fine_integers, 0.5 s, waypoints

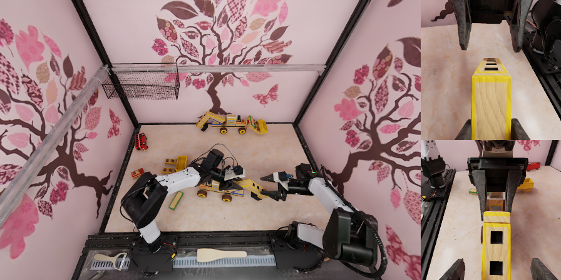R 191 -180 174, 19 95 -25, 98 -19 3, 59. L 212 -81 152, -18 -87 -45, -98 20 1, 31. Camera -123 63 887, 63 -1 -77, -2 -100 0
19127,-18031,17400,-15344,-13049,-12282,5856,21179,-8108,15231,13603,-16579,8297,3120

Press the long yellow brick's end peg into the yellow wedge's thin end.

18998,-18005,17863,-15249,-12630,-12334,5976,21044,-9669,15362,14566,-18176,7419,1767
